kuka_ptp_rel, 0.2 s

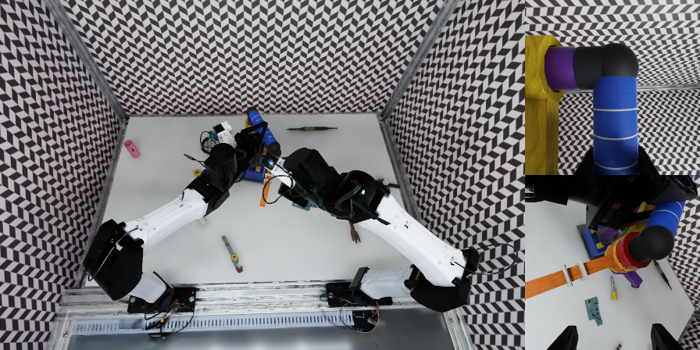R joints 53 78 95 -66 22 -19, 253 -76 333, 66 25 -71, 71 -52 48, 59. L joints -40 90 63 29 -6 -89, 398 -11 336, 82 -57 3, -3 2 100, 30. Camera -92 19 943, 49 -3 -87, -3 -100 2

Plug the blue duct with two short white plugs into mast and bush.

L: PTP_REL {A1 -0.11, A2 -0.11, A3 -0.13, A4 0.01, A5 -0.11, A6 0.00}
L: GRIP(0.0)
